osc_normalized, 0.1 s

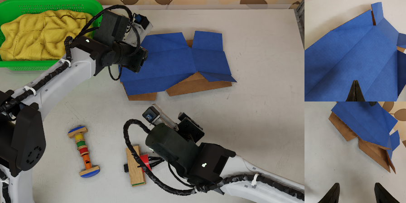R 254 -83 129, 73 8 -68, 54 -68 50, 55. L 470 2 114, 38 -54 -75, -60 -76 24, 0. Camera 14 -27 834, 40 1 -92, 0 -100 -1

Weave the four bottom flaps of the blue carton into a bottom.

[0.027, -0.045, 0.005, -0.018, -0.010, 0.006, -0.14, 0.000, 0.000, 0.000, 0.000, 0.000, 0.000, 1.00]
